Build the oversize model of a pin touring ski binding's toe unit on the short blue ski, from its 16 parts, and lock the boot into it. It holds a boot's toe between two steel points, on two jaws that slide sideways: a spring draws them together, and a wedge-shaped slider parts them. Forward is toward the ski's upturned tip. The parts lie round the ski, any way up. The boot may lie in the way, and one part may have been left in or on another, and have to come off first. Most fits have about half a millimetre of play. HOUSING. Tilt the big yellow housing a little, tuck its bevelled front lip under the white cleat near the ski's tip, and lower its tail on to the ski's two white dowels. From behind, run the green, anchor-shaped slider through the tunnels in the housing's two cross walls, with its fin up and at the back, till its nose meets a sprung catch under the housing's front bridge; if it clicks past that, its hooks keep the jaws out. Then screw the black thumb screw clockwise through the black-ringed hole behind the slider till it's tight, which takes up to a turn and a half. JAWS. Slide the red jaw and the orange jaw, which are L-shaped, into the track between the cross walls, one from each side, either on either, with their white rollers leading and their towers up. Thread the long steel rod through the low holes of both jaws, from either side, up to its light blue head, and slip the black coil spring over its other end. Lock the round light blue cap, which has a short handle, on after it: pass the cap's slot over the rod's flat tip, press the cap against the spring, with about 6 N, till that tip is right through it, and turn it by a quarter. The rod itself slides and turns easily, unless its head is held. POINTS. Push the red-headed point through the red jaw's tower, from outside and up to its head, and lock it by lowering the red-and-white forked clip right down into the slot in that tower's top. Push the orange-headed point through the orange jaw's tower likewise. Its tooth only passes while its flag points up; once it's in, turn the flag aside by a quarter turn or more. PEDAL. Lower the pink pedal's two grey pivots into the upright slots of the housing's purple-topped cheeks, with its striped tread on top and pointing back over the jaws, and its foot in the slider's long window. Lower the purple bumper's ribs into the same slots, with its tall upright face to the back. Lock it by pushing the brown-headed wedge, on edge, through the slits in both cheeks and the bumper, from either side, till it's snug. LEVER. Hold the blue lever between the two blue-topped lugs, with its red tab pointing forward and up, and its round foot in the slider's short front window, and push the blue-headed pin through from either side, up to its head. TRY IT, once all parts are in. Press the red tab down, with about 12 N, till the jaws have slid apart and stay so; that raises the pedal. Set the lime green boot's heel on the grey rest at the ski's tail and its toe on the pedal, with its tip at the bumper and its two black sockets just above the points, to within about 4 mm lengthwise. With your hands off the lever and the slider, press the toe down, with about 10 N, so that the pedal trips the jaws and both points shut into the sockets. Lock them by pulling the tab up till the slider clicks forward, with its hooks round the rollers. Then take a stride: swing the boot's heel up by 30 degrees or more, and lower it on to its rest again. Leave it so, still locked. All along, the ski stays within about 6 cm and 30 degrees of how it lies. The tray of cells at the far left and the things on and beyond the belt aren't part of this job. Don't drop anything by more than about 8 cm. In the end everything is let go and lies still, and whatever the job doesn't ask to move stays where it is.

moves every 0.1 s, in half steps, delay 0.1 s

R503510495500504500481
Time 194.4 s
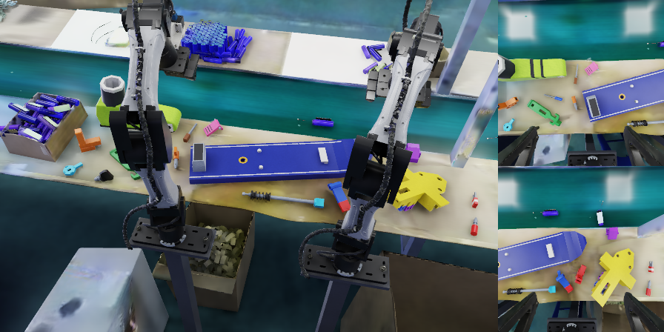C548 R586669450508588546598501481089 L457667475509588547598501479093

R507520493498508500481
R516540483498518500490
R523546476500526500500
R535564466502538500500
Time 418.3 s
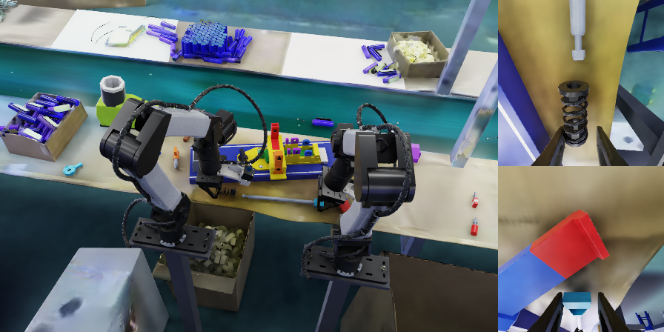C548 R550741429473596503486499401038 L480740440509600496485497401036

R499500506 L506496511
R499500506 L506496511
R499500506 L506496511
R501500506 L506496511
R501500506 L506496511
R501500504 L506496511
L505496509
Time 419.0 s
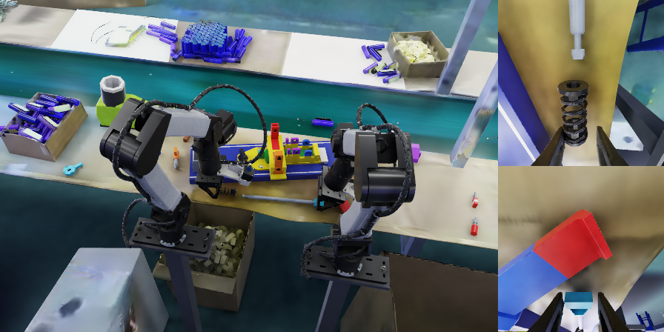C548 R550741430473596504486500401038 L480740440509600496485498401036

L505496509
L505496507
L505496507
L503498504
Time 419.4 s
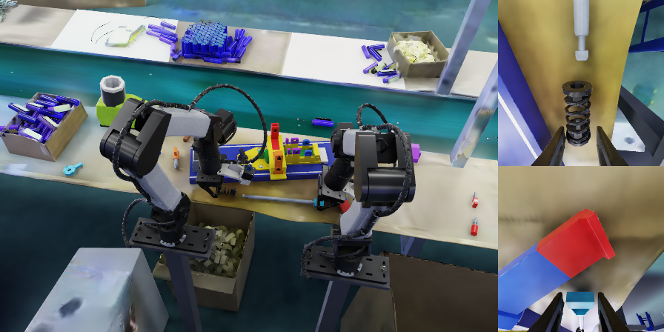C548 R550741430473596504486500401038 L481740441510600497485499401036

L502498502
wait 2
R502492500 L500490498
R504482499 L498480498
R508472499 L496470499
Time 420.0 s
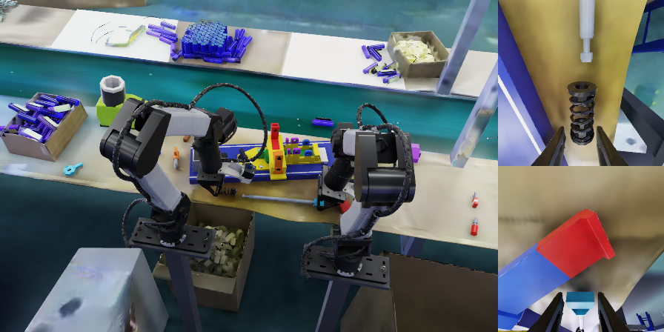C548 R550741430473596503486500401038 L481739442510599498485500401036

R510462500 L493464495
R515450506508490499500 L493462491
R517444506514480496500 L494462487497500505500
R532436513525462490500 L511462482495500507500
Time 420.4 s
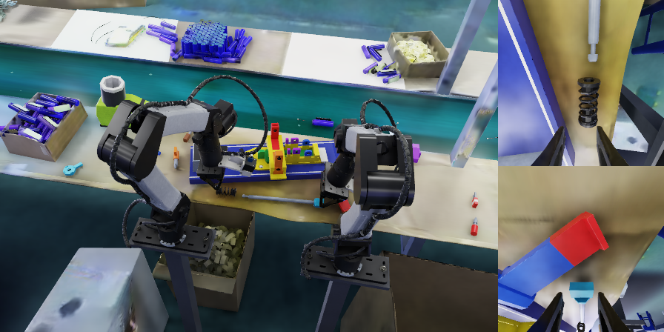C548 R553735431473596505487502401038 L482733443511599500485502401036

R546428521534444487500 L529460477495500507500
R571412540547422479500 L565472474495498509500
R585400552559402473500 L585486473496494513500
R592390559568386467500 L603500472496490517500
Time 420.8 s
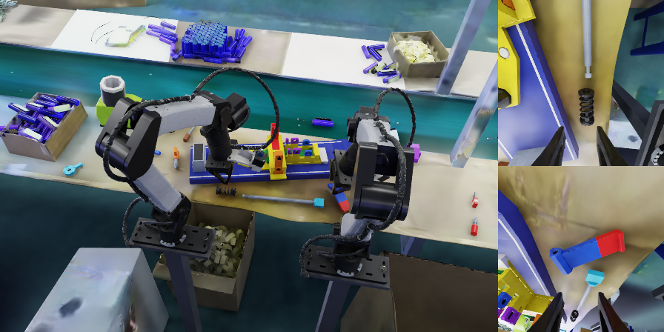C548 R563724437477595519514523404038 L493726440511599499479501402036

R590388561572374465500 L610504477498484516500
R575394557568376467500 L611504485502480514500
R563404557564380470500 L608504490504480512500
R546418550557394475500 L600504491505482509500
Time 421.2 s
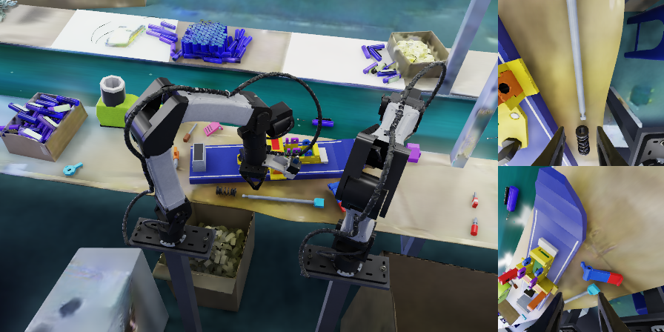C548 R580708446477590537561543433038 L514727436505600497479498402036

R533426544554406480500 L596504491505484509500
R517440534544424485500 L582506492506486511500
R508450527537440488500 L570508491506488513500
R496464517525460494500 L536520495504490514500
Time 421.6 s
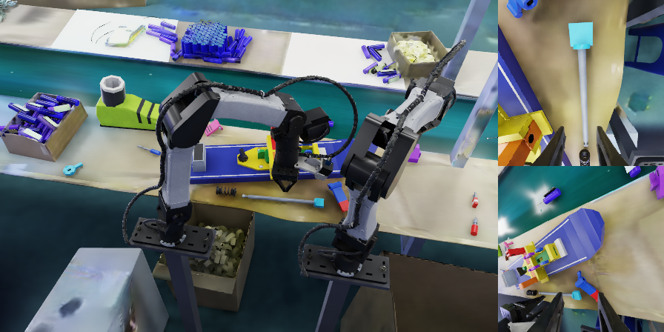C548 R587701451470584544583546469038 L531727434505600498482499402036

R492472511518474497500 L510530497504492512500
R491478509514486500500 L490528500504492512500
R493480509510490502500 L488522502503494510500
R496480511510494502500 L488520502503494508500
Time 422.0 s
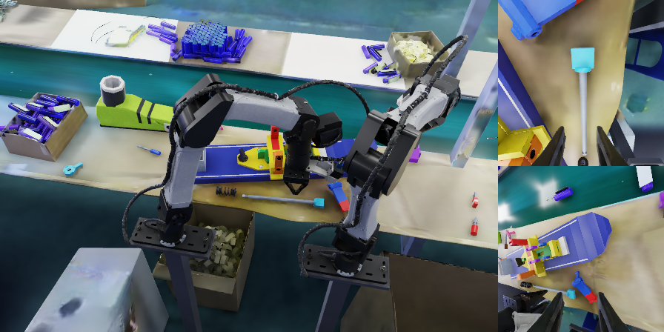C548 R586700451467583544586546478038 L534728434503600499484499401036

R496482511509494503500 L488518502503496508500
R497484509509496503500 L488518502503496508500
R497490507506498501500 L486518502503498508500
R499496504 L488516500503498508500
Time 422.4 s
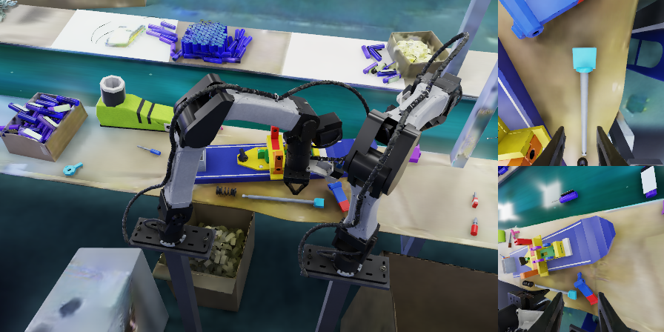C548 R586698452465581547586547482038 L534729434502600499485500401036

L492512499503498506500
L498504500
hold
hold
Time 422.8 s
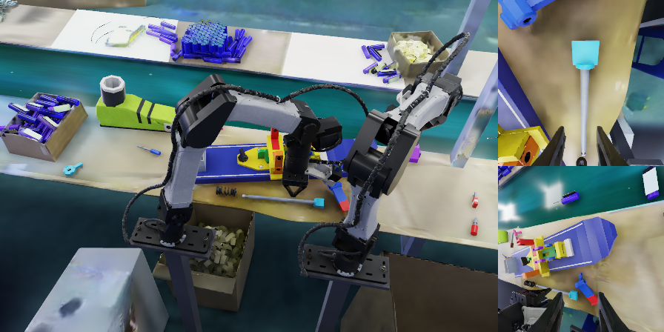C548 R585697452465581547586548482038 L533730434500600501486500401036

hold
hold
L503510493497500496500
L506522489497500492500
L506530489497500494500
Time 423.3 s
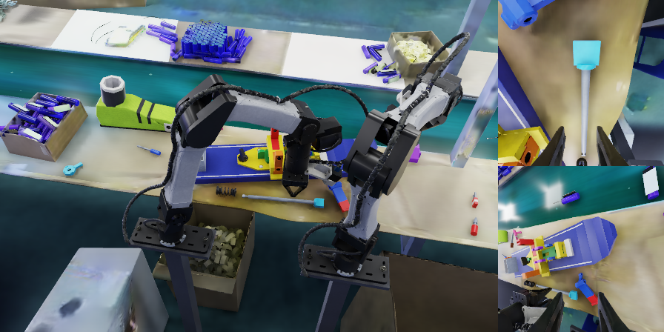C548 R585697452465581547586548482038 L532732434500600501487501401036

L511530490497500492500
L516526496497500492500
L514528496497500494500
L512526496
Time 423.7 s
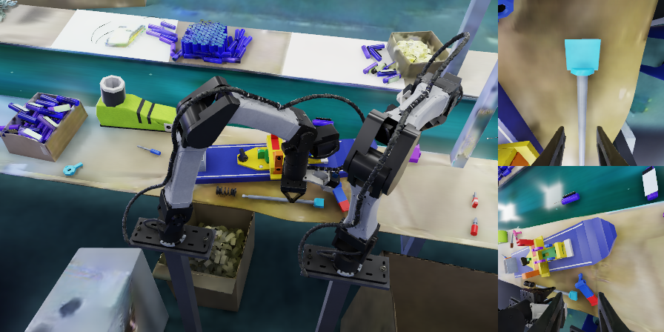C548 R586697453465581548586548482038 L532738433501600501487501401036

L509520495
L509512495
L507508495
L507504495
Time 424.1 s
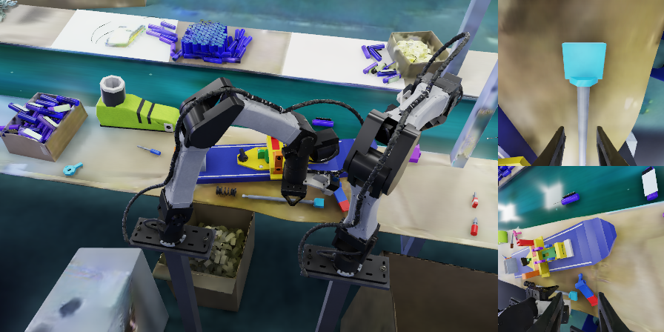C548 R586697453465581548586548482038 L533739433501600501487501401036

L503504493
L503502493
L503502493
L503502493
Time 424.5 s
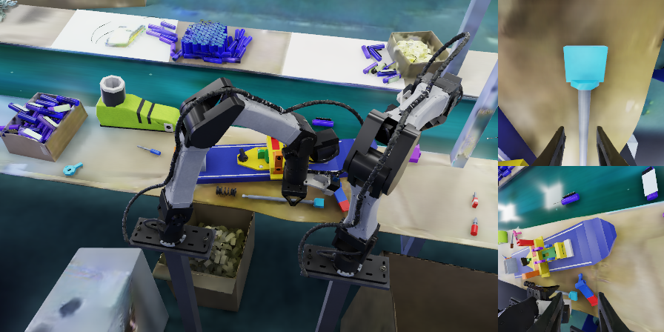C548 R586697453465581548586548482038 L533740433502600501487501401036

L501502494
L501500496
hold
hold
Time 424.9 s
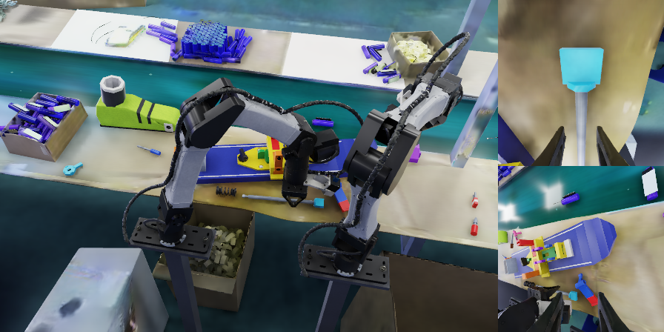C548 R586697453465581548586548482038 L534740433502600500487500401036

hold
L500500500500500500465
L500500500500500500465
L500500500500500500486
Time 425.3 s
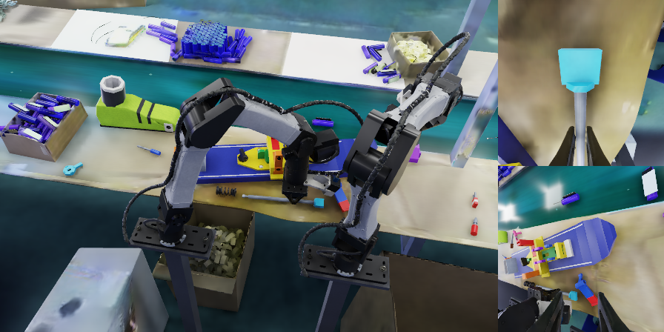C548 R586697453465581548586548482038 L534740432502600499487500401010

L500500500500500500491
L500500500500500500491
L500500500500500500491
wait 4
L502486500
L504472499
L506450499
L510430500
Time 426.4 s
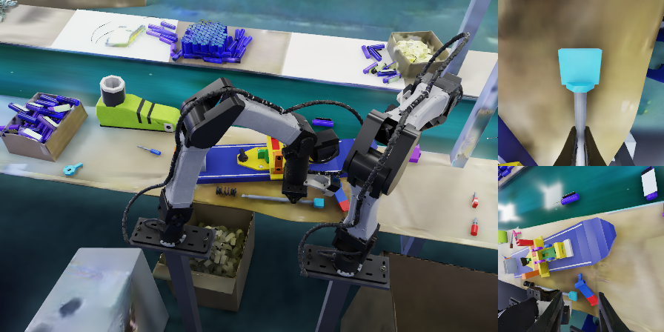C548 R586697453465581548586547482038 L534739432501600499486499401010

L510408500499496496491
L502394500497492496491
L479390509495480493491
L461390520492470489491
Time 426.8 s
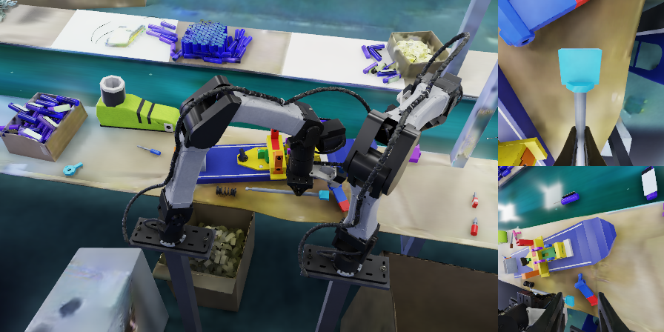C548 R586697453465581547586547482038 L536729432503600498489498401010

L430396543488456486491
L411404564483446484491
R485508506494494503500 L398418572481442483491
R472516512490488503500 L391432565479444483491
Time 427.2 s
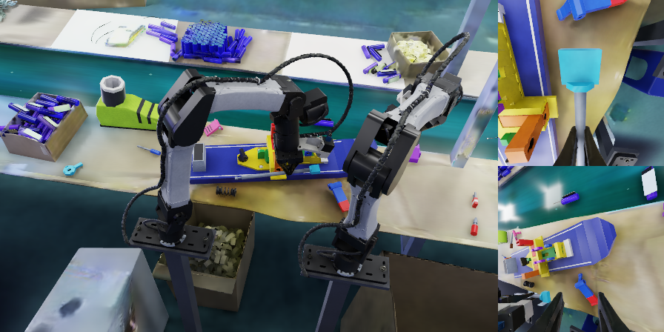C548 R586697453465581547586547482038 L525715443512599494515492402010

R445534527481476507500 L395438571477444483491
R428550535471468510500 L405438583477444479491
R412564546463462512500 L448436609476442475491
R405564551461458512500 L490430631477442471491
